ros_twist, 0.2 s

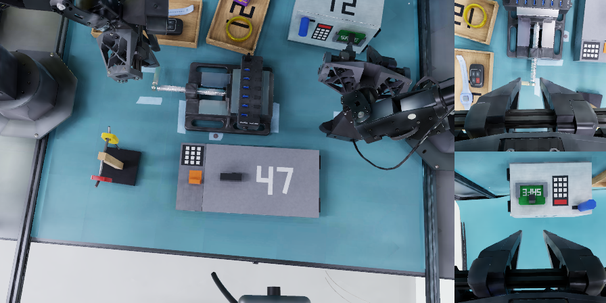R 95 -220 156, 87 -11 -49, 13 99 0, 30. L 41 164 182, 4 -42 -91, -100 -8 0, 25. Camera -250 14 790, 20 1 -98, 8 -100 1

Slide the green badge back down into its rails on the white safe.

finished: true
